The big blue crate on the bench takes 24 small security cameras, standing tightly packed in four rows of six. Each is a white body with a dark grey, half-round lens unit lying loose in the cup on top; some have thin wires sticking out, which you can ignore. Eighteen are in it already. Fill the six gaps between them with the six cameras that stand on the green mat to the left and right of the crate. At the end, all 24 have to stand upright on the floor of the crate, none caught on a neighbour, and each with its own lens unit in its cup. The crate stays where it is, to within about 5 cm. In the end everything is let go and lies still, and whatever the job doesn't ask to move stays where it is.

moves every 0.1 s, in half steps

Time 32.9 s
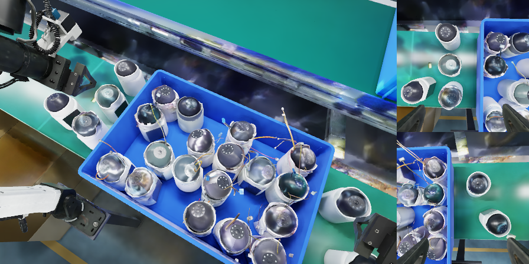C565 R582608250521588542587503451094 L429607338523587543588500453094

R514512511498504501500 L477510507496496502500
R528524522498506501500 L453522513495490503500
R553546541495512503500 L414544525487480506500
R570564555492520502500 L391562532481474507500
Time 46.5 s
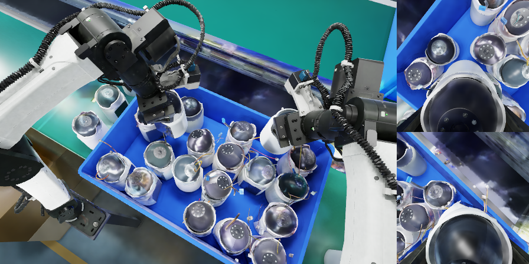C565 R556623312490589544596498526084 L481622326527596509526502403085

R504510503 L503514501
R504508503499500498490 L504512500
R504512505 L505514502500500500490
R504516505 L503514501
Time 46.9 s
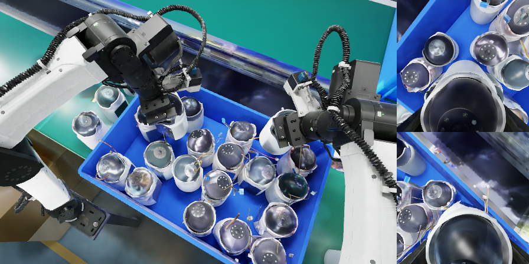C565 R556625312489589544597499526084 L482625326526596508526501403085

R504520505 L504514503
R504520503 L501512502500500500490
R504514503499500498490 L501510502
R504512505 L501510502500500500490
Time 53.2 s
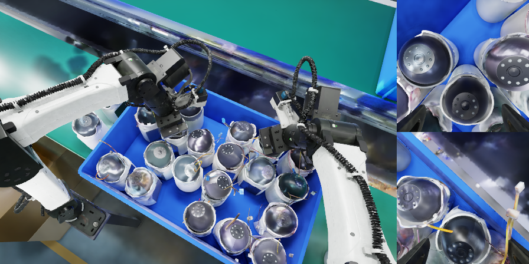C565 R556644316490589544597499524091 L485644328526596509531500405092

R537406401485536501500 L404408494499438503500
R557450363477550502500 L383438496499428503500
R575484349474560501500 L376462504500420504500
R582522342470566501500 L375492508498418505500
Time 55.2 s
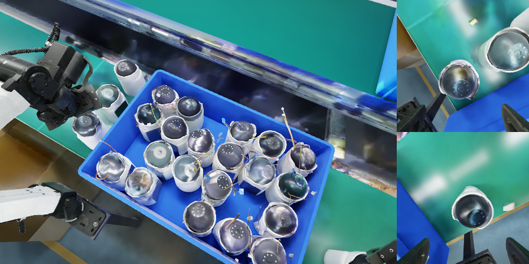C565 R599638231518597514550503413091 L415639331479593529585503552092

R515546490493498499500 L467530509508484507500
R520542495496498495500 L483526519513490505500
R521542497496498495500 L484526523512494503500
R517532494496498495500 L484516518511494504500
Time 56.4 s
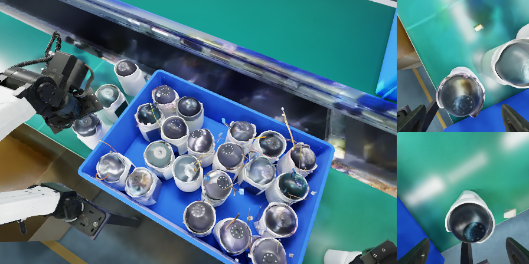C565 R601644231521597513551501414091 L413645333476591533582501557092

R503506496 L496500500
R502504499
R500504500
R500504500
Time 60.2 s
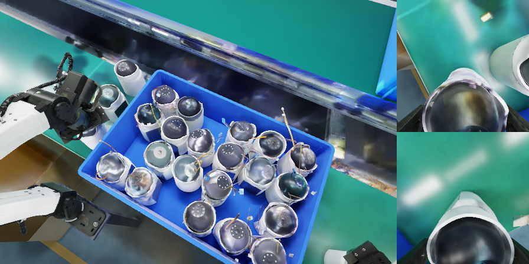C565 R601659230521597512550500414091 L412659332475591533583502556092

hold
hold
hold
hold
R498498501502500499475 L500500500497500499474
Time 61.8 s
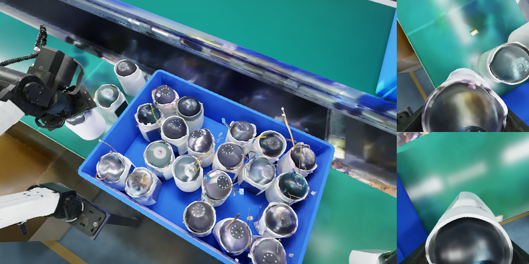C565 R602629231525595519566497425084 L412636333480590538585496553085

R396352534504426498490 L498348487507524497490
R366396544507422497490 L515358480507528497490
R350418549512424492490 L532366474507530497490
R342442555514424493490 L572416455505530496490
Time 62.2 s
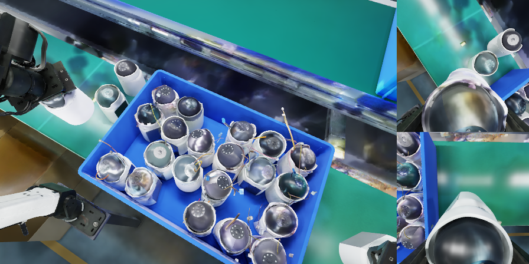C565 R585615239520593530590495456084 L414613332488587548590489543085

R344454563515426495490 L607460441502530495490
R351470577509426500490 L620492430502524495490
R355482586503430505490 L607492432510512493490
R359484591498438505490 L584488445517500490490
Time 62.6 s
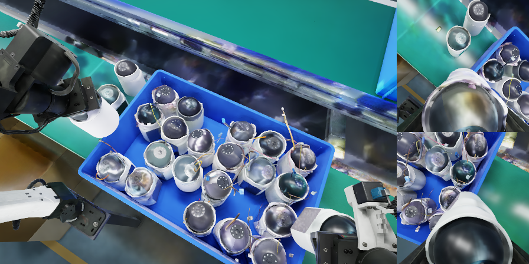C565 R560612251505593537600495499084 L435611320501588548597487522085

R366480595498448505490 L571488453521494488490
R384478586502462504490 L551498467517486490490
R400478574503472501490 L540506477514484493490
R426486559503488501490 L524514495507482501490
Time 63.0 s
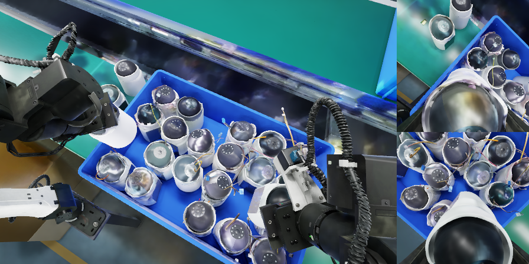C565 R539613264492594532596500527084 L445612312507585552596480519085

R443490552 L518520509502486508490
R471500538504506498490 L511524519498488514490
R489506532505508497490 L509522520494492516490
R498512529505508497490 L509522518492496517490
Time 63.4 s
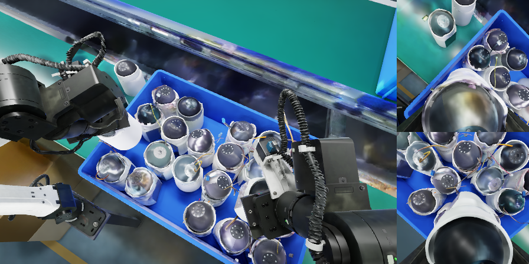C565 R534616267491595529596500528084 L448616314500587549596487524085

R499522527503506496490 L509520518492496515490
R498516523504504498490 L505508511494498510490
R498502523505504497490 L504498505
R498494523508504498490 L504488503
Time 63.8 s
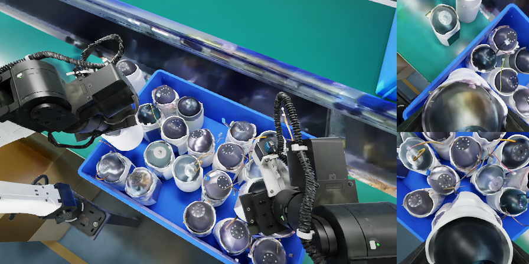C565 R534619267492596527596500527084 L449620315495589545596492526085

R497492521508504498490 L501486502
R496492520506502499490 L501486502
R497492517505502497490 L501488502
R498494514 L501490502
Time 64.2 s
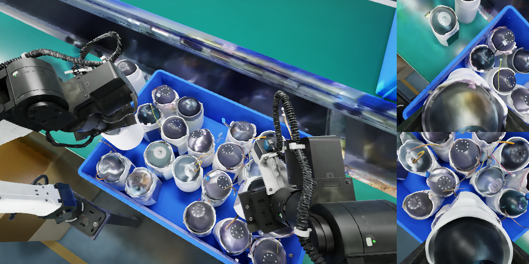C565 R534619268492596528596500527084 L449618315496589545596491526085

R500490513506502499490 L499496503
R500488509506502499490
R501488506
R500490504
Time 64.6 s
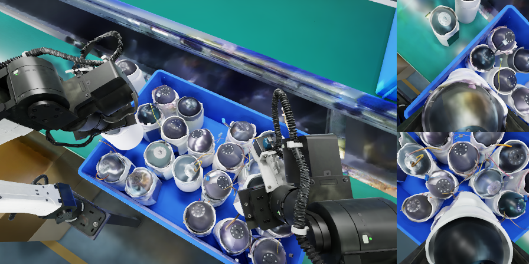C565 R534619270493595529597499526084 L449618315495589545596493525085

R499492503
R500496500
hold
hold
R500504500 L499504503
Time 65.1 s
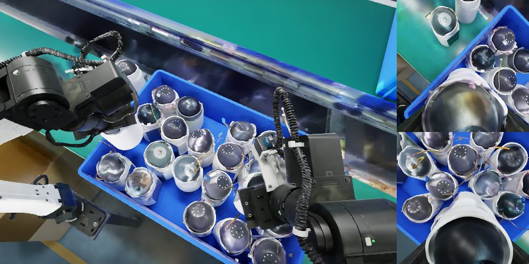C565 R534618270493595530597499526084 L449618315495589545596493525085

R500510500498500501490 L500510504501500502490
R498516501 L498516505
R498518501496498502490 L498518505500500504490
R499520498 L497520504
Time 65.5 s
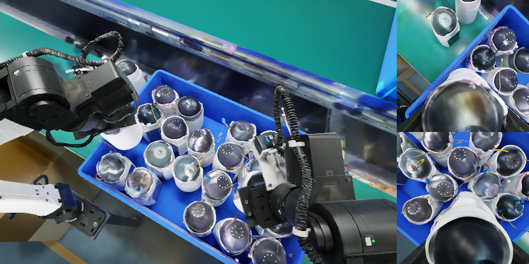C565 R534618271493595531597498526084 L449618316494589546597494525085

R500520496495500503490 L497518504
R499520494494500501490 L497518504
R499522494492500502490 L499518503
R499522494492500502490 L499518503
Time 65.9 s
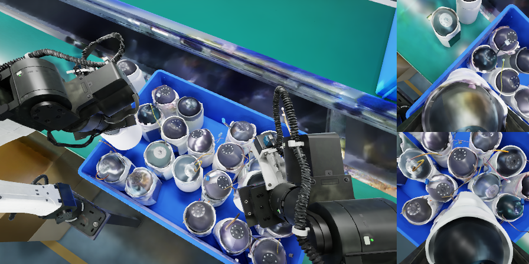C565 R534619271493595531597498526084 L449619316493589545597495525085

R499520494495500503490 L500514504
R498520496495500503490 L503514505
R499518498 L505514506
R498514501 L506516504499500498490
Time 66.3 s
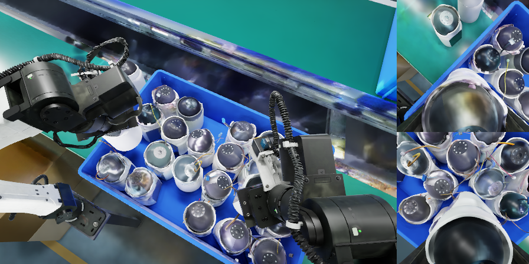C565 R534622270493596528597499526084 L449622316492589545597496525085

R497514504498498501490 L504516505
R496514502 L504516505497500499490
R497514504 L505516502
R498518501 L507516501
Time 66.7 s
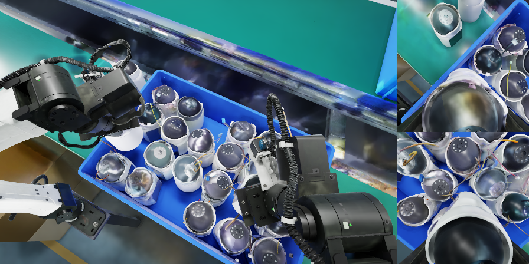C565 R534625271493596527597499526084 L449625317491589545597497526085

R498516501498498501490 L507520501
R498514501 L506520499
R498512501 L506518499497500499490
R498516501 L506518499
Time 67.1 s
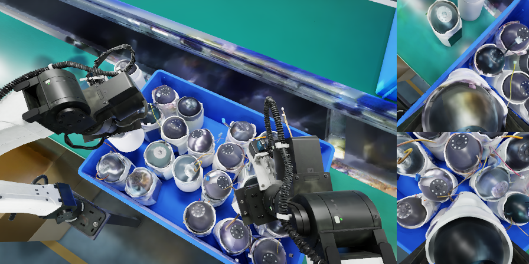C565 R534628271494596526597500526084 L449628317490589544597498526085

R498514501498498501490 L506518499
R498514501 L505520497
R498512501 L504518498
R497518499 L505518497497500499490
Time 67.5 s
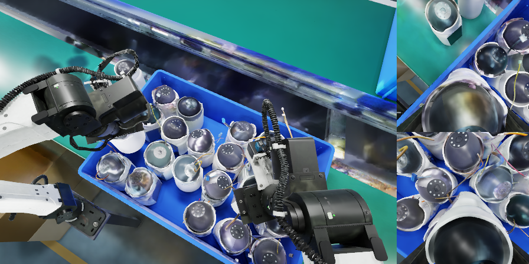C565 R534631271494597525597500526084 L449631318489589544597499526085

R497518499 L504518498
R498516501 L504518498
R500512500500500500490 L504520498
R500512500 L504518498496500497490
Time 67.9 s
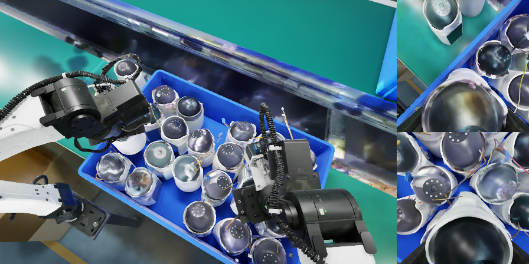C565 R534634272494597524597500526084 L449634318489589543597500526085

R499512498 L505516497
R499514498498500501490 L505516497
R499514498 L505518497496502497490
R500514500 L505520496
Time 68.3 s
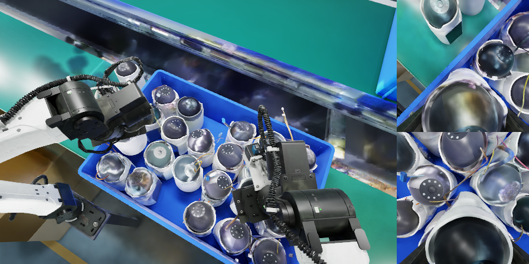C565 R534637272494597524597500526084 L449637318488589543597500526085

R499516498 L505520496495502498490
R499512498 L505514496
R499512498 L505514496
R499512498 L505518496
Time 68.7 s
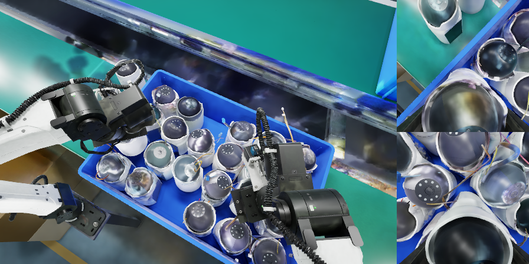C565 R534640272494597524597500526084 L449639318488590543597501525085

R501514497 L505522496
R499514498498500501490 L505522496
R499512498 L504520494
R499514498 L504520494496500497490
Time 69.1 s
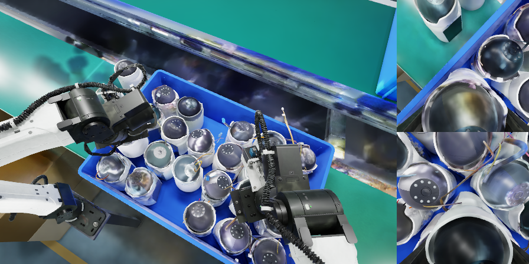C565 R534642272494597523597500526084 L450642318488590542597501525085

R500518496 L504518494
R500518496 L504518494
R499516498 L504520494496500500490
R499514498 L504520494
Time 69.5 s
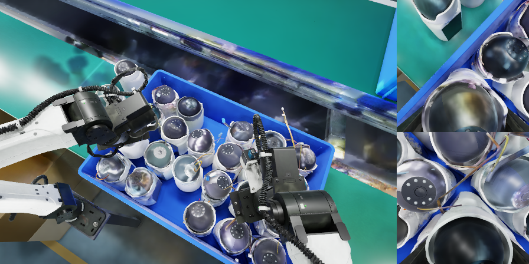C565 R534645272494597522597500526084 L450644318488590542597501525085

R499516498 L504520494
R499516498 L502522495
R499516498 L501522493
R499510498 L501518493
